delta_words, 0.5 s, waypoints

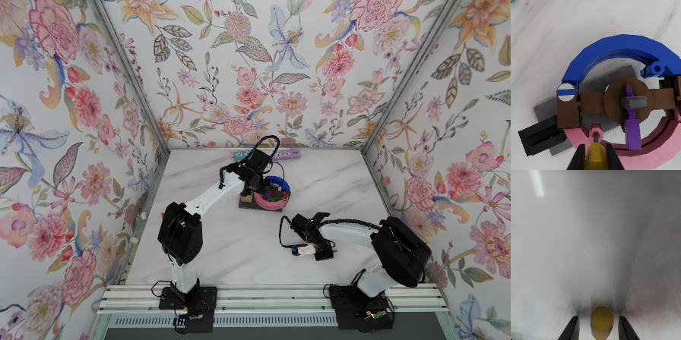R 282 876 289, 37 93 3, -6 0 100, 29. L 26 724 509, 25 86 45, 87 0 -50, 13. Camera 892, 0 77 63, 100 0 0

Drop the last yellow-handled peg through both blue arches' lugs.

R left 1 down 1 away 2 tipaway 0 close 29 L right 1 up 5 tipaway 1 tipright 1 close 13
